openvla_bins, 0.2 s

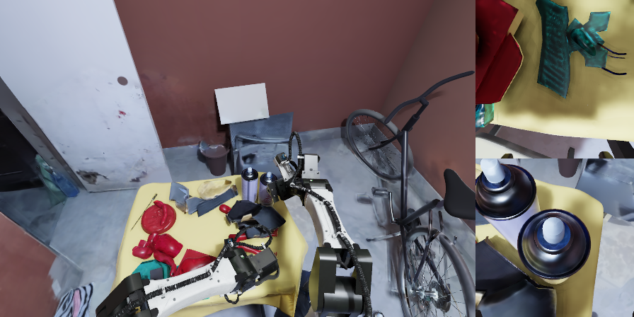R 153 95 869, -31 5 95, 89 -34 31, 94. L -16 380 745, -14 47 87, 97 -11 21, 53. Camera 889, -2 -70 -72

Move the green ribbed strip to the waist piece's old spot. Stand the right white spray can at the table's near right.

128 128 128 128 128 128 255 128 128 128 128 129 128 146
